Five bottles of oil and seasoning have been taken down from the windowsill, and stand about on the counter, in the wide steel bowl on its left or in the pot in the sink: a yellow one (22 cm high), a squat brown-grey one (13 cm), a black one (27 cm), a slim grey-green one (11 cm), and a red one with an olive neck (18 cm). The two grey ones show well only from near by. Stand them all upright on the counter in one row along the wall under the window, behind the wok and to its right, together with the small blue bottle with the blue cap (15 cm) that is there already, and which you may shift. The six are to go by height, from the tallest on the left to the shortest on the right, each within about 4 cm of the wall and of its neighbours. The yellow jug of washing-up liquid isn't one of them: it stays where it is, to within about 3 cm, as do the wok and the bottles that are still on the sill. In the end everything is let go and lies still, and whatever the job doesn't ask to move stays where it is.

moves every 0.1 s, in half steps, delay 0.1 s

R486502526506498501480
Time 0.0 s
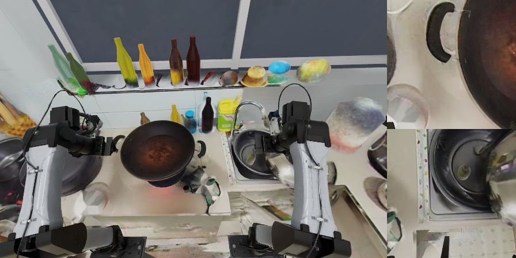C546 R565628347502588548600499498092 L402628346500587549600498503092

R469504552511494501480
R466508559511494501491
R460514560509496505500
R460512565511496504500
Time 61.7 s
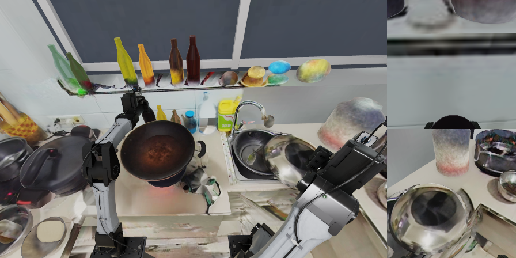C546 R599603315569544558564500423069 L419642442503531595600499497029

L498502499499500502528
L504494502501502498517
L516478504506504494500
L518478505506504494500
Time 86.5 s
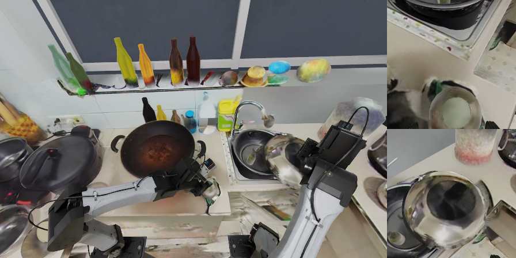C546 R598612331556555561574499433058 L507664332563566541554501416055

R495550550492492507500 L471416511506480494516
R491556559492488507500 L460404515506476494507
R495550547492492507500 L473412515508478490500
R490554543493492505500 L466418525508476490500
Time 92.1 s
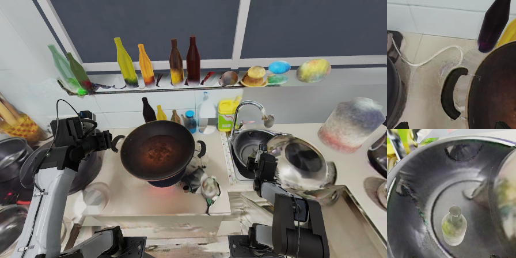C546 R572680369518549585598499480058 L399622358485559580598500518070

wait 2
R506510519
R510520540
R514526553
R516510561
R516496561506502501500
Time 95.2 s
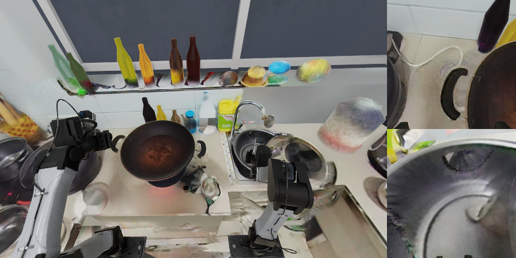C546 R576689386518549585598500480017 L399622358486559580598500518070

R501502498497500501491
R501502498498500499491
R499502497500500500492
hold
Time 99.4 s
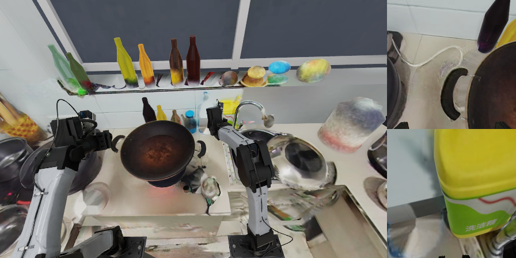C546 R528663424523552582596499474015 L399622358486559580598500518070

R452502567510508503490
R462504545506506501490
R477508551504506500490
R489504562507508499490
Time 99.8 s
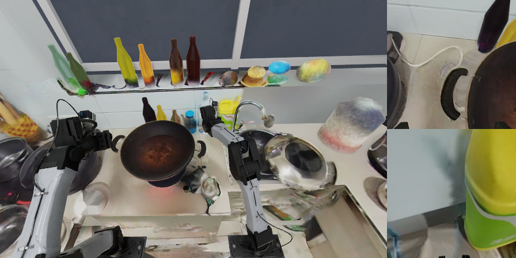C546 R522667433524552582596500472015 L399622358486559580598500518070

R494504570510508499490
R501506553508506498490
R509508542505506498490
R512500536505506498490
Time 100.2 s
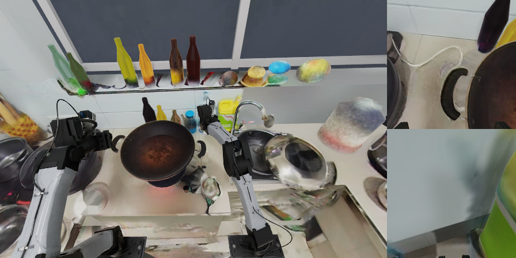C546 R519671441525550583596500470015 L399622358486559580598500518070

R517496535506506497490
R522496530505506496490
R521496523503506495490
R516496516503504495490
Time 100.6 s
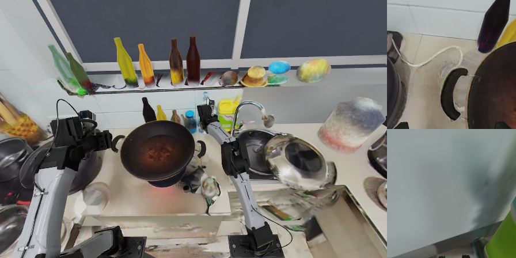C546 R520674446526550583595501469015 L399622358486559580598500518070

R512498511
R509498509500502496490
R510502508
R510506508
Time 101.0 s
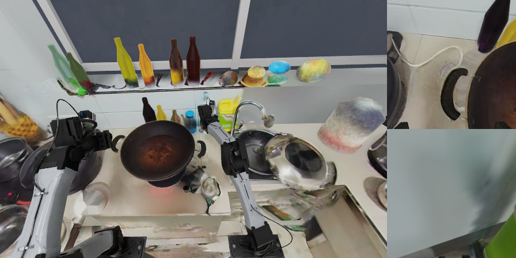C546 R520676447527550582595500469015 L399622358486559580598500518070

R510502508
R510502508
R510502508
R510502508
R510502508
R510502508
R509502505
R507502504
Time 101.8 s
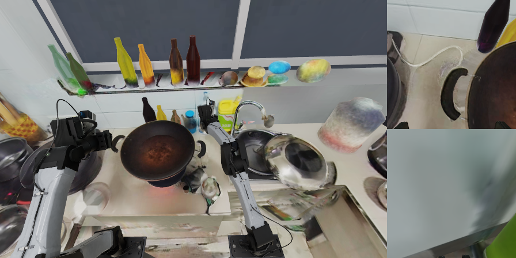C546 R520676447527549582595500469015 L399622358486559580598500518070

R506502501
R504502500
hold
hold
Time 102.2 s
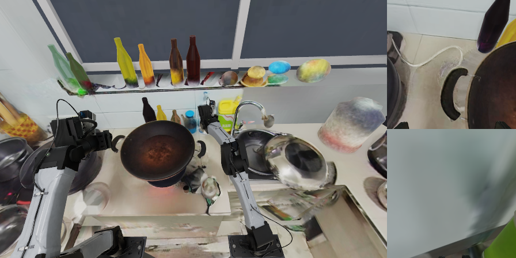C546 R521676448528549583595499468015 L399622358486559580598500518070

hold
hold
R500502500498500499520
R500502500498500499520
R500502500498500499513
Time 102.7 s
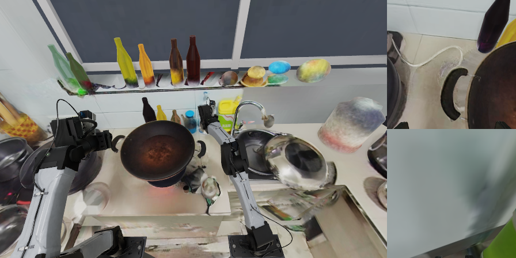C546 R522676448529549582595498468027 L399622358486559580598500518070

R498494499
R496486500
R496486500
R496462500507500504500
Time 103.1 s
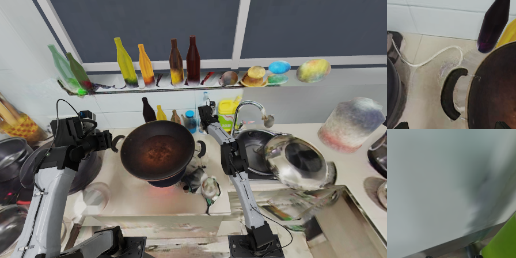C546 R522678448529550582595497468034 L399622358486559580598500518070

R496442498509500505500
R493434483507496504500
R488424468507494504500
R485418448505490503500
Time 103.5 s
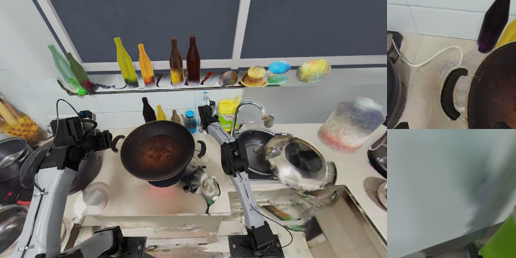C546 R522677447530551581595496468034 L399622358486559580598500518070

R484410439506486506500
R481418426502480505500
R478430415500474504500
R476446436500478504500
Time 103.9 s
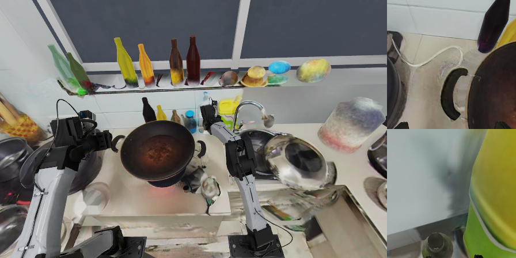C546 R524670437527552581596496471034 L399622358486559580598500518070

R477456433498476504537
R481466423496472503537
R486466408494470503516
R485458432500474504500
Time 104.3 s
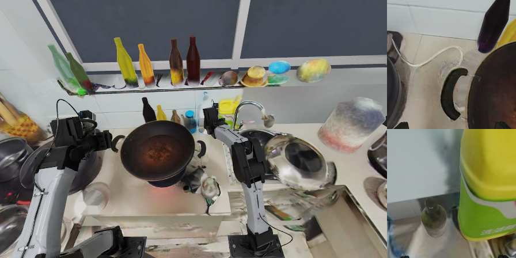C546 R524668426519556581598494481070 L399622358486559580598500518070

R487454431502474505500
R493466421498472504500
R496474407494470503500
R491470429499474506500
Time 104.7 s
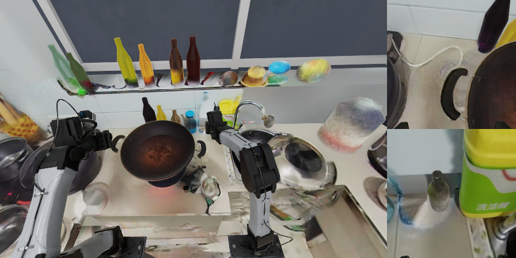C546 R524665414510559580600494492070 L399622358486559580598500518070

R494470428499476506500
R497478418495474504500
R497480405495472502500
R497478423498476504500
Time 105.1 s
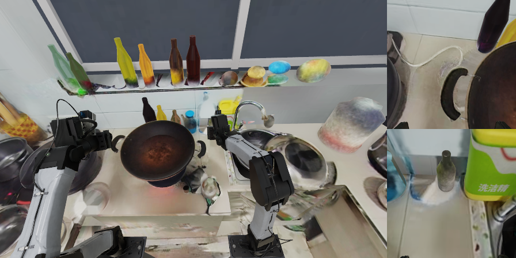C546 R524663404502561579600495502070 L399622358486559580598500518070

R492482423498476504500
R491492413494476503500
R490494401492474502500
R488488423496478503500
